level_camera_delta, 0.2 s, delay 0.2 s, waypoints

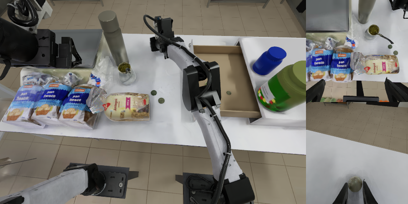R -1 533 626, -26 58 77, 96 7 28, 21. L -240 253 244, 3 88 47, 100 -1 -6, 92. Camera 566, -3 90 44, 100 3 0

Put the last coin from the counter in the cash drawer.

R500496501502501499496 L500500500500500500501
